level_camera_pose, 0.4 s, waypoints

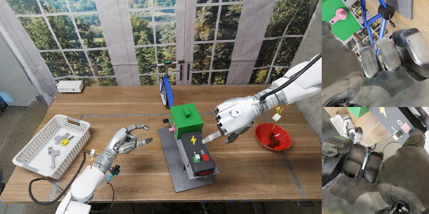R 177 531 382, -27 94 21, 96 23 17, 68, tips -46 -127 240, -44 -209 241, -11 -149 138, 9 -149 135, 27 -154 126. L -51 635 471, 97 16 19, -23 26 94, 57, tips -60 134 235, -59 201 235, -27 152 133, -6 155 129, 17 164 122. Camera 850, 0 71 70, 100 0 0
R544633345473594521596523517068t500500500i500500500m500500500r500500500l500500500 L487659368597516519477526594057t500500500i500500500m500500500r500500500l500500500

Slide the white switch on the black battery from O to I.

done
